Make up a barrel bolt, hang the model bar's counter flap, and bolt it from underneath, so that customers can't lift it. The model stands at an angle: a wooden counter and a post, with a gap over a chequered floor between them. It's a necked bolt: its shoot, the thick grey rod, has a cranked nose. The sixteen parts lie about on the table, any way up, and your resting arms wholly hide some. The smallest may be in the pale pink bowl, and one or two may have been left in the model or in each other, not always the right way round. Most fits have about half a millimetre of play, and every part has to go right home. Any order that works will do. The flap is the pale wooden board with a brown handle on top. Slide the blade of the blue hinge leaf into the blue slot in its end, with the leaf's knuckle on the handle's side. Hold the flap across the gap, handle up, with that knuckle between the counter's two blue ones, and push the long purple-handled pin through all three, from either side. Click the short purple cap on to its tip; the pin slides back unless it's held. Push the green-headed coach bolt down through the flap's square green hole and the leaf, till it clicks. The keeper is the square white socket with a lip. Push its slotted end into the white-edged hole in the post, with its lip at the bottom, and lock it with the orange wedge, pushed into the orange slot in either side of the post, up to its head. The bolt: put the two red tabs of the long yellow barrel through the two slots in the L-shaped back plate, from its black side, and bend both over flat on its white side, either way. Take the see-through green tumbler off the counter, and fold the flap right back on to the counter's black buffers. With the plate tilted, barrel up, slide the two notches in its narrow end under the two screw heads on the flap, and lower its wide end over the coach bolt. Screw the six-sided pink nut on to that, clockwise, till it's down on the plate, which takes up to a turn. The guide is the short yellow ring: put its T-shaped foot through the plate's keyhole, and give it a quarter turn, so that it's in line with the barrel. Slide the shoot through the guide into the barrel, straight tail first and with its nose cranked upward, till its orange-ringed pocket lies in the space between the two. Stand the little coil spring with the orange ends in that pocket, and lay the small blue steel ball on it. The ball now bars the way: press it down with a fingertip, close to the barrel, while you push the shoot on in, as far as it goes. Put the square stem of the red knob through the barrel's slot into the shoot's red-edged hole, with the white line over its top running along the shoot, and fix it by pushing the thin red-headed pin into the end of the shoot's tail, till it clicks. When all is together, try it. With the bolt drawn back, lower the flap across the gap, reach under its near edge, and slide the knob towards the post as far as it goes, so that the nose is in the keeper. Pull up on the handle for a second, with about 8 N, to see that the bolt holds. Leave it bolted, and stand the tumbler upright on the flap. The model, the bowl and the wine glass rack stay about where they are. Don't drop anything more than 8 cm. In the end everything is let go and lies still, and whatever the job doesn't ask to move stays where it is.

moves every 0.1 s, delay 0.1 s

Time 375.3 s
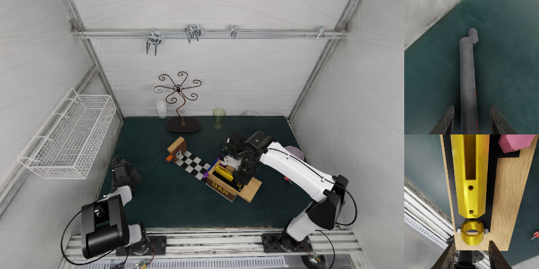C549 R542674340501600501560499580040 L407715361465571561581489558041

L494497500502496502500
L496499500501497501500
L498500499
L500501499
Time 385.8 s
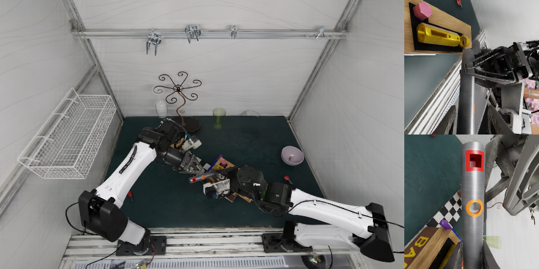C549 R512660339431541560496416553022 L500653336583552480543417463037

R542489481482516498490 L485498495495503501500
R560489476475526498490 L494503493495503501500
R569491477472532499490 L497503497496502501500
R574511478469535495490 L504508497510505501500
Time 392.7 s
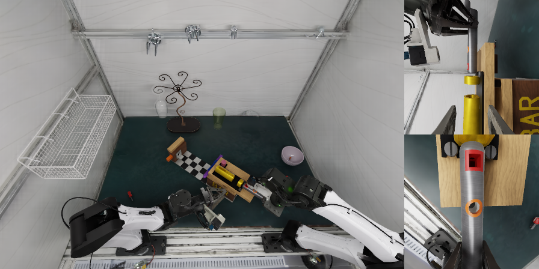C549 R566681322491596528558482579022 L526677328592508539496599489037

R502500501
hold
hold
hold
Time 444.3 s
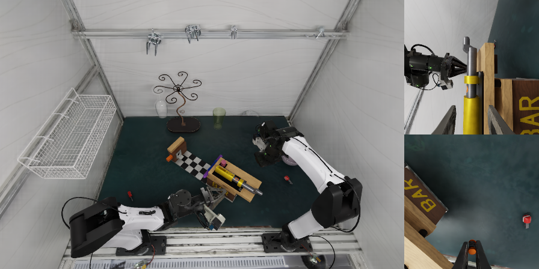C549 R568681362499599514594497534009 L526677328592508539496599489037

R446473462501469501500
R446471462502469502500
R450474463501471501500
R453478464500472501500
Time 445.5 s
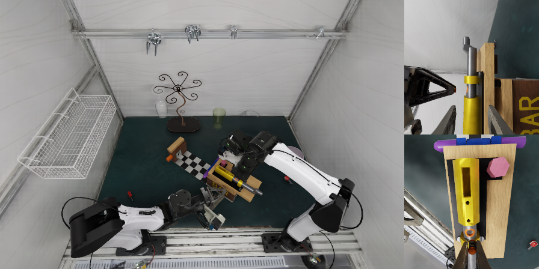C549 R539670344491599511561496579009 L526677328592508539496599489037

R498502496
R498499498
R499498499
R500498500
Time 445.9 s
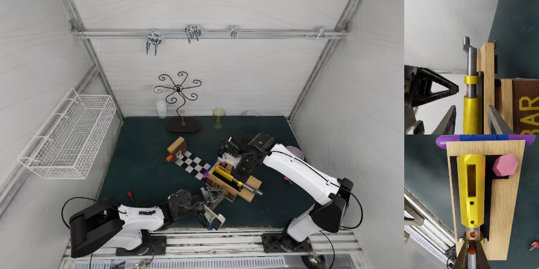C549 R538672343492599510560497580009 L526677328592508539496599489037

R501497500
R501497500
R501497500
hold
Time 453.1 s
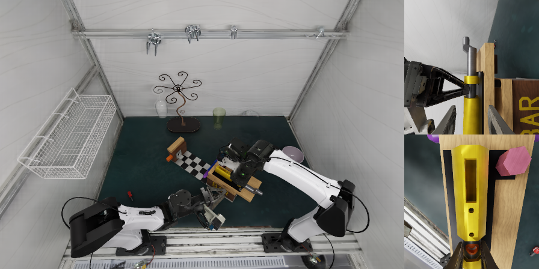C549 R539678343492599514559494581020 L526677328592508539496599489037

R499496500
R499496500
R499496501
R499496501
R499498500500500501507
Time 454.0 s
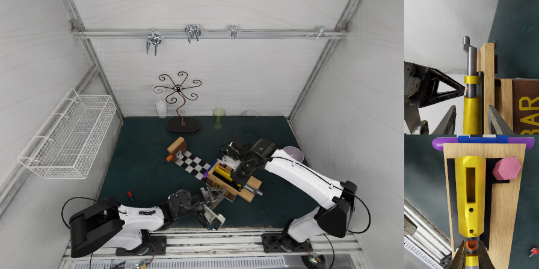C549 R538675343490598516559493581014 L526677328592508539496599489037

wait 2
R501491499
R502481497
R513475503499504500514
R524476508497508499506
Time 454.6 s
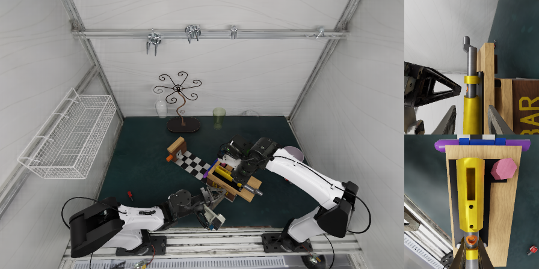C549 R538672343489598516559493581016 L526677328592508539496599489037

R536488514494513498500
R542498518493515497495
R542505518492515497500
R528506512493509498500
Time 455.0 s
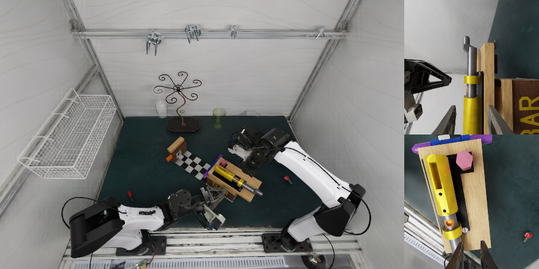C549 R548667349492598516571495570019 L526677328592508539496599489037

R526508513493508499500
R527510516493509500500
R533512521492512500500
R526511517494509499500
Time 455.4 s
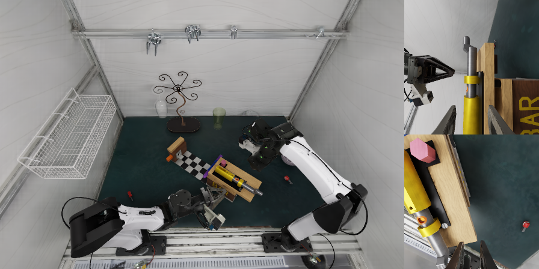C549 R559668354495599512580497560019 L526677328592508539496599489037

R524512516494508499500
R527512517494509500500
R534514522493512500500
R527512518494509500500
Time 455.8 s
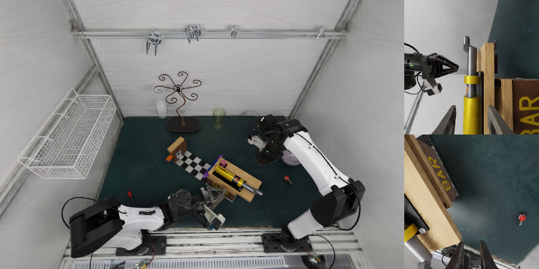C549 R568671360497600508587499549019 L526677328592508539496599489037

R524514516494508500500
R526515517494509500500
R533517521493511500500
R527515517494509500500
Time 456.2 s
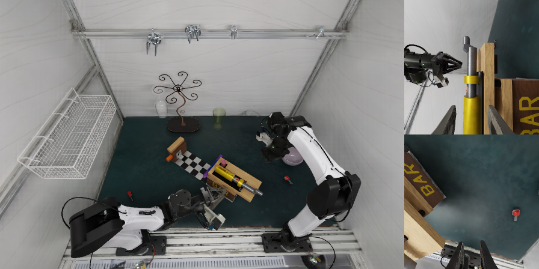C549 R577674365499600504593500537019 L526677328592508539496599489037

R526516516494508501500
R528517517495509501500
R533520522494512500500
R527518517495509500500
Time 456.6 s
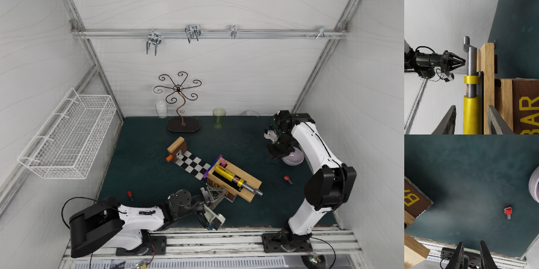C549 R587678371499600499597501526019 L526677328592508539496599489037

R525519517495509500500
R528519518495511500500
R534522522495513500500
R529521516495511500500
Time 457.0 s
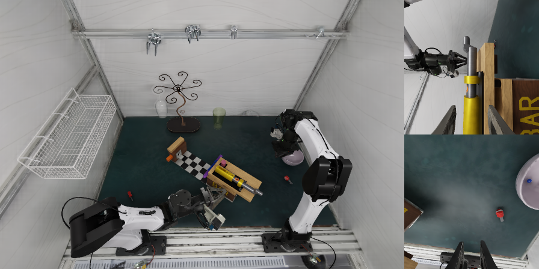C549 R595683376499600496599502515019 L526677328592508539496599489037

R528522514494511500500
R529522516494512499500
R534526520494514499500
R528524511493512500500
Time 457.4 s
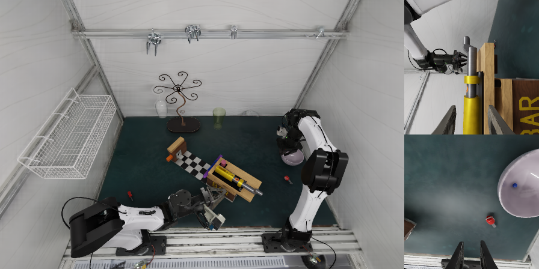C549 R603688383499600493600502504019 L526677328592508539496599489037

R528525509493512500500
R529525511493512500500
R532527514493513499500
R528526507492512500500
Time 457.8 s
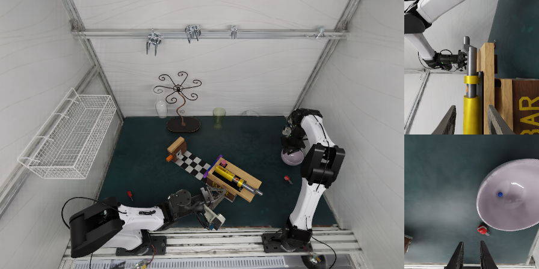C549 R612694389498600491600501492019 L526677328592508539496599489037

R524525502492510500500
R519521500492509500500
R518520501493508500500
R516521500493507500500
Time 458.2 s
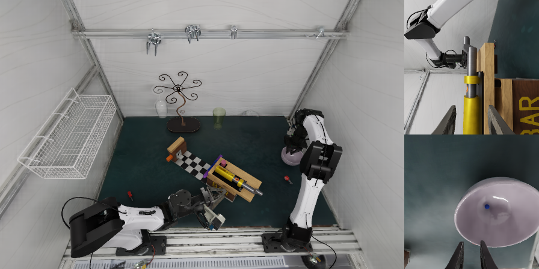C549 R618699393497599489598501482019 L526677328592508539496599489037

R514520497492506500500
R513518496493505501500
R512516496493505501500
R511516494493505501500
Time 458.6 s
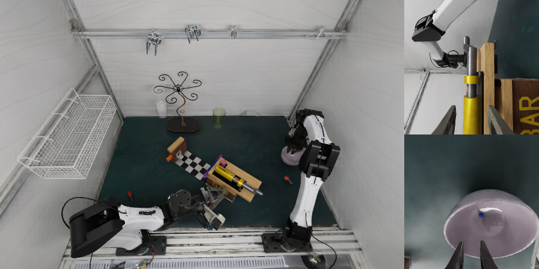C549 R621702395497599488597500478019 L526677328592508539496599489037

R511517495493505501500
R510517494493504501500
R509516494493503501500
R507514492494503501500
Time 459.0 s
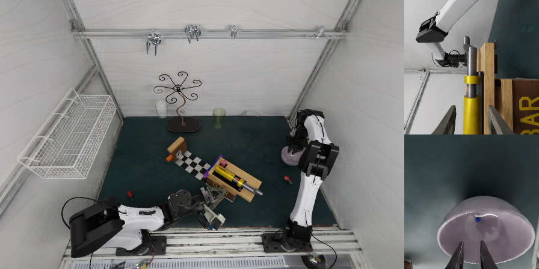C549 R623704396497599487597500475019 L526677328592508539496599489037

R505512491494502501500
R505511491494502501500
R505511491494502501500
R505511491494502501500
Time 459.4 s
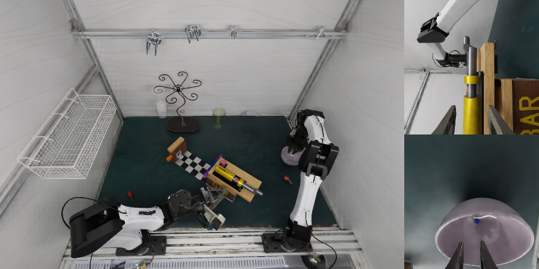C549 R624704396497599486597500474019 L526677328592508539496599489037

R504510493495502500500
R503507495497501500500
R500503498
R500501498
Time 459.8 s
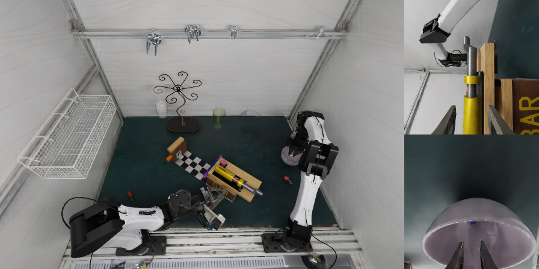C549 R625707395496598482596499472019 L526677328592508539496599489037

hold
hold
hold
hold
hold
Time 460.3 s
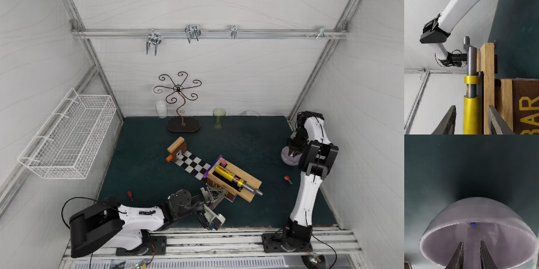C549 R625707394496598481596499472019 L526677328592508539496599489037

R500498501
R500498502
R500497502
R500497502
R500509500
R500521498
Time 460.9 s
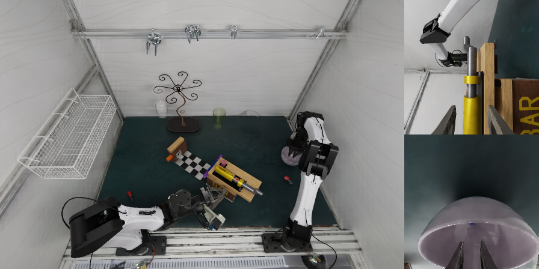C549 R625708394496598481596499472019 L526677328592508539496599489037

R499526496
R501521501504500499500
R503511507507500498500
R503506508507500498500
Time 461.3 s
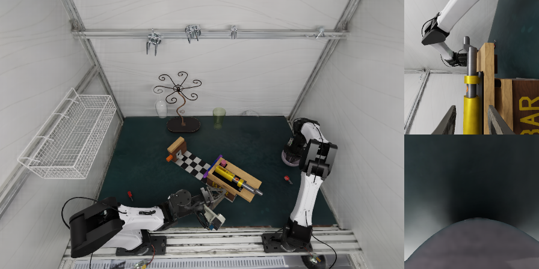C549 R624717390495597477596499472019 L526677328592508539496599489037

R502506506504500499500
R501504503
R500504501
R500503500
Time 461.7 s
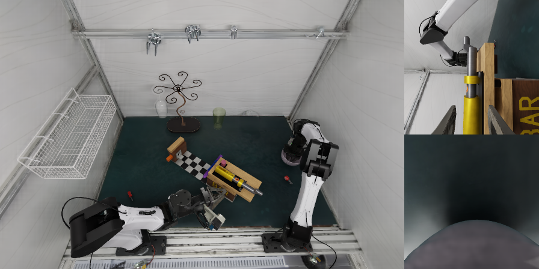C549 R625718392496598481596499472019 L526677328592508539496599489037

R500503500
R500503500
R500503500501500500495
R500503500500500500495
R500503501500500500494
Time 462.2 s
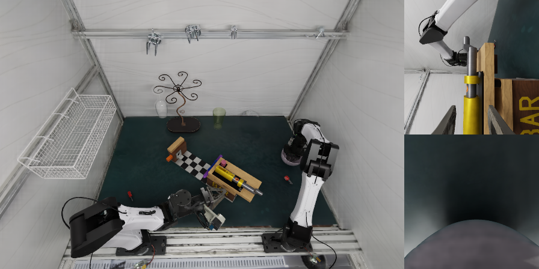C549 R625718391497598482596498472015 L526677328592508539496599489037

R499503501500500500495
R498503501500500501495
R497503501500499501495
R497503501500499501495
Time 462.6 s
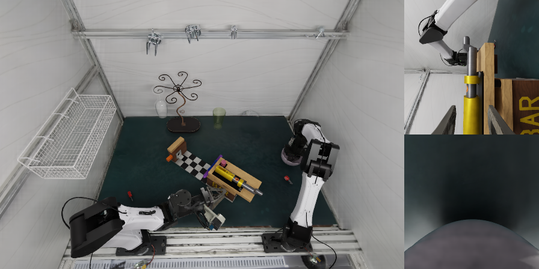C549 R626718391497598482596497472009 L526677328592508539496599489037

R498503501500500501495
R498503501500500501495
R497491502500500501507
R496480502
R495470503
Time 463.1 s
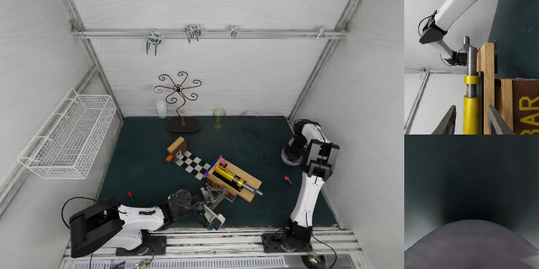C549 R625718391497598482596498472009 L526677328592508539496599489037

R496460501
R495457498
R493457495496499500500
R492470492495499500500
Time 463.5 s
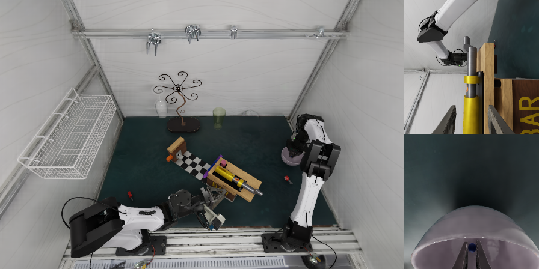C549 R626708395497599486596499472009 L526677328592508539496599489037

R492482489494499501500
R493492487494500501500
R495493490496500500500
R497493493497500500500
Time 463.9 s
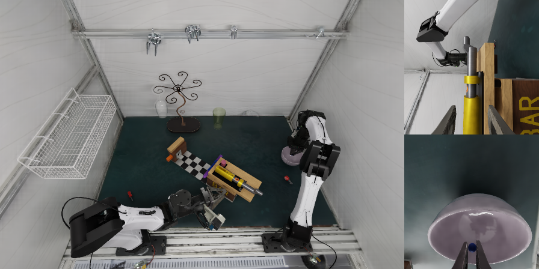C549 R625704394496599485596499472009 L526677328592508539496599489037

R497493494497500500500
R497493495
R498494497
R498496497
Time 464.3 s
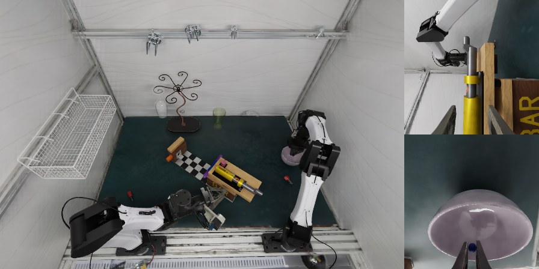C549 R624704393496598483596499472009 L526677328592508539496599489037

R499496496
R500497496
R500497496
R500497496
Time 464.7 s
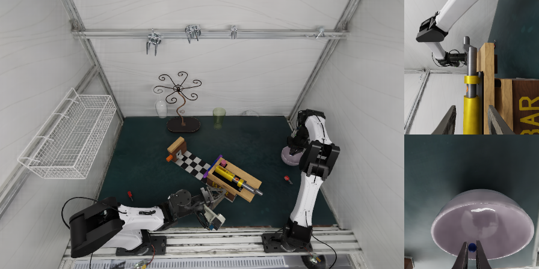C549 R624703394496599483596499472009 L526677328592508539496599489037

R500498496
R499499495
R499500494
R499500494
R499500494
R487495487499495501500
R474490480501490501500
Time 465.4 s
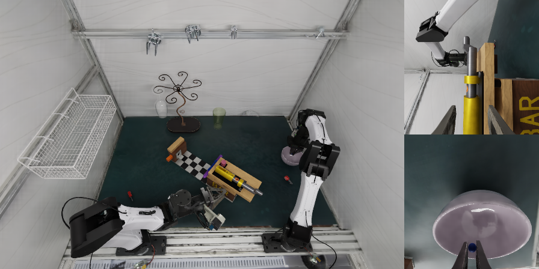C549 R624703394496599484596499472009 L526677328592508539496599489037

R464484477505485502500
R474478496512487500500
R478478508518486499500
R478485510520486500500
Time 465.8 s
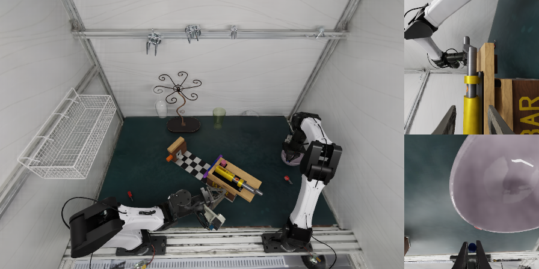C549 R613699381495597474598500483009 L526677328592508539496599489037

R470489505519484501500
R477489514519486501500
R476487518522486501500
R474488515522486502500
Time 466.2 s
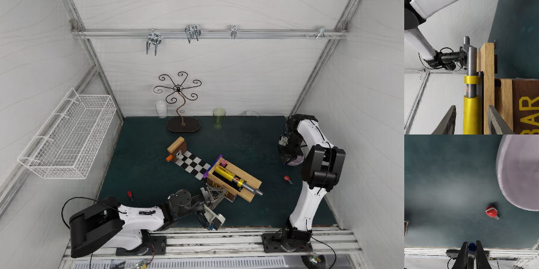C549 R605695374497597477600502496009 L526677328592508539496599489037

R467488508521484503500
R473488515520486503500
R473487516521486503500
R471488513520486504500
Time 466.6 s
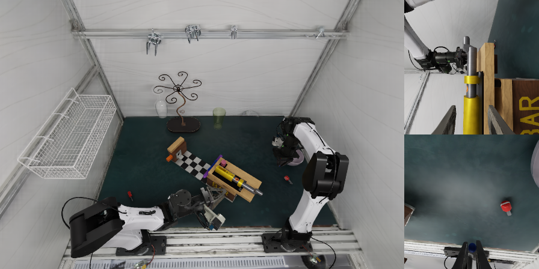C549 R596691369497598482599504509009 L526677328592508539496599489037

R464487507520484504500
R471487513520487505500
R470487513520487505500
R468488512519486506500
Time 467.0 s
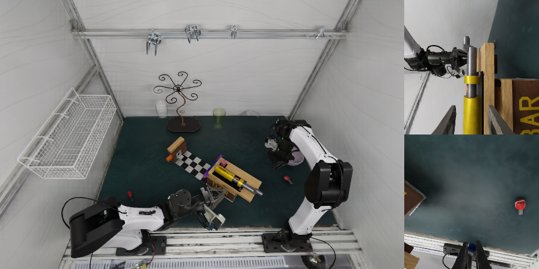C549 R587687364497599487597506523009 L526677328592508539496599489037

R461487507519483506500
R467488512519486506500
R467487511519487506500
R465487510518487507500
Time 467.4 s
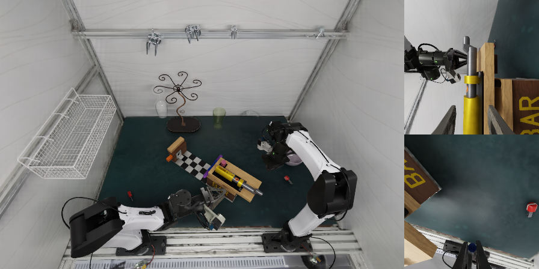C549 R578684358496600492593506537009 L526677328592508539496599489037

R458486506519484507500
R466488510518488508500
R465487509517488508500
R462486509517488509500
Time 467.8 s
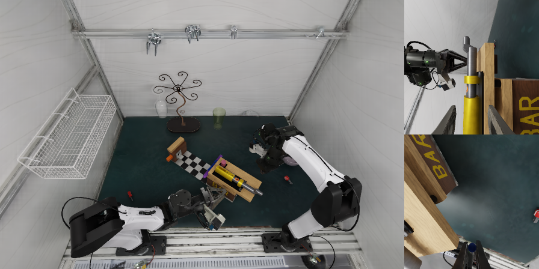C549 R569680353495600496587506550009 L526677328592508539496599489037

R454484505517485509500
R462486508517488509500
R462484507516489510500
R459483506516489510500
